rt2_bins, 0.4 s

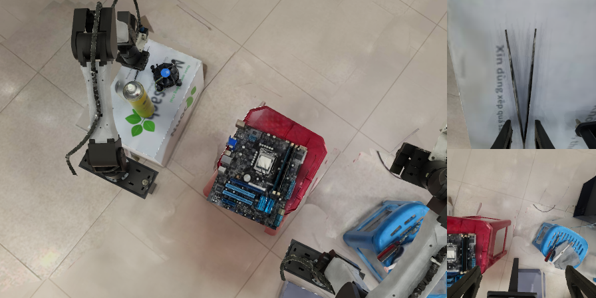R 279 -332 759, 45 1 -89, 5 -100 2, 91. L 359 497 241, 3 0 -100, 15 -99 0, 26. Camera -23 -29 1552, 18 9 -98, 44 -90 0

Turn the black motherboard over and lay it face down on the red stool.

0 123 197 86 108 162 167 46 130 129 192 129 117 129 185
